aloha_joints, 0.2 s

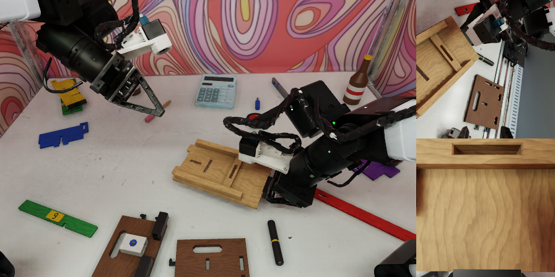R joints 31 65 34 -34 -10 -33, 200 -153 55, 26 35 -90, 90 -44 9, 40. L joints -23 95 88 -78 55 36, 232 60 232, -28 -78 -57, -76 -18 62, 24. Camera -127 -34 495, 74 2 -68, 0 -100 -3
[-0.395, 1.666, 1.535, -1.358, 0.956, 0.628, 0.25, 0.537, 1.134, 0.590, -0.594, -0.167, -0.568, 0.42]

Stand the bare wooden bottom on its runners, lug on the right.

[-0.395, 1.666, 1.535, -1.358, 0.956, 0.628, 0.25, 0.468, 0.962, 0.523, -0.523, -0.198, -0.753, 0.00]
